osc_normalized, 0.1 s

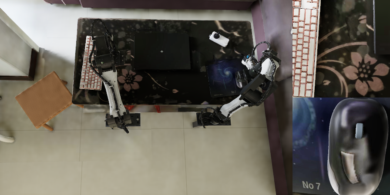R 239 -471 77, -8 6 -99, 18 -98 -8, 94. L 280 325 312, 48 -1 -87, -1 -100 0, 94. Camera -147 198 1299, 22 -5 -98, -1 -100 4

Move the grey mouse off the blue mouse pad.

[-0.006, 0.003, -0.027, 0.004, 0.003, -0.008, -1.00, 0.000, 0.000, 0.000, 0.000, 0.000, 0.000, -1.00]
